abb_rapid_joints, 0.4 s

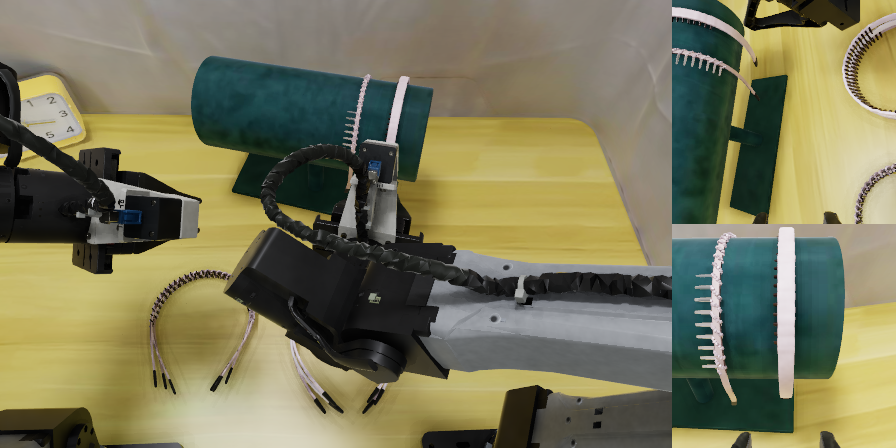R joints 65 71 38 -29 71 59, 240 -87 172, 92 -26 -29, -26 -97 4, 31. L joints -1 54 49 -56 47 98, 205 104 209, 32 -74 -59, -82 10 -56, 25. Camera -58 -21 592, 54 -4 -84, -4 -100 2
T_ROB_R: MoveAbsJ [65.4,71.2,37.5,-29.4,70.6,59.3], vmax, fine, tool0;
T_ROB_R: g_MoveTo 31.3;
T_ROB_L: MoveAbsJ [-0.9,54.4,48.8,-55.5,47.2,97.7], vmax, fine, tool0;
T_ROB_L: g_MoveTo 25.3;

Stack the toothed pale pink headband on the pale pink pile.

T_ROB_R: MoveAbsJ [65.7,72.1,39.5,-29.8,72.0,60.2], vmax, fine, tool0;
T_ROB_R: g_MoveTo 31.5;
T_ROB_L: MoveAbsJ [-0.1,54.0,50.4,-56.6,50.9,99.5], vmax, fine, tool0;
T_ROB_L: g_MoveTo 26.2;
